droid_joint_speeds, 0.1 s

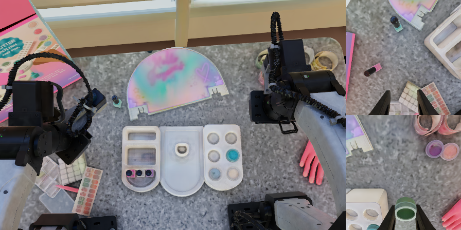R joints 0 77 50 -57 0 5, 233 -232 87, 11 0 -99, -10 -100 -1, 26. L joints -5 63 45 -55 9 43, 218 186 117, 27 -17 -95, -74 -66 -9, 36. Camera 56 -4 815, 25 -2 -97, -9 -100 0

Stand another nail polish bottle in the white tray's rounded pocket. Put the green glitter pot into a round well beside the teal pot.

[0.64, -0.30, -0.24, 0.05, 0.06, 0.17, 0.77, 0.54, 0.13, -0.09, 0.44, 0.26, -0.14, 0.60]
